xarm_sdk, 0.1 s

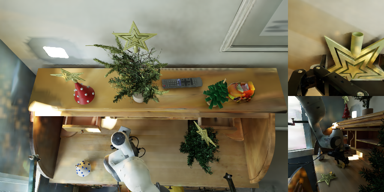R 562 312 1, 12 9 -99, -59 81 0, 83. Camera 295 53 1413, 40 12 -91, 20 -98 -4
arm.set_servo_cartesian([561.9, 312.5, 0.6, -179.8, 8.8, -143.9])
arm.set_gripper_position(850)

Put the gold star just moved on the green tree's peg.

arm.set_servo_cartesian([562.0, 312.5, 0.6, -179.8, 8.8, -144.1])
arm.set_gripper_position(849)
